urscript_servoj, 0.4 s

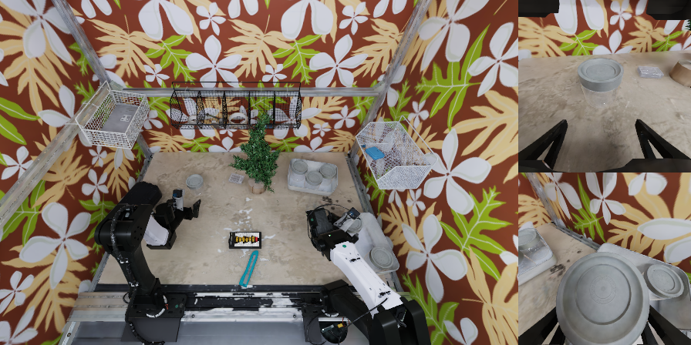R joints 15 56 32 -38 57 56, 231 -384 148, 47 -74 -49, -84 -55 3, 77. L joints -1 111 24 68 10 2, 415 264 51, 92 -20 -33, -21 -98 0, 90. Camera -119 -57 906, 63 0 -78, -1 -100 0
servoj([0.2684, 0.9806, 0.5576, -0.6566, 0.9904, 0.9857]) # right
rq_move(39) # right
servoj([-0.0088, 1.9339, 0.4235, 1.1834, 0.1794, 0.0397]) # left
rq_move(1) # left

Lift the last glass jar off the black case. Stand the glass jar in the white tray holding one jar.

servoj([0.0738, 0.9891, 0.4061, -0.2782, 0.8794, 0.7212]) # right
rq_move(87) # right
servoj([-0.0191, 2.0294, 0.5294, 1.1625, 0.1679, 0.0395]) # left
rq_move(0) # left
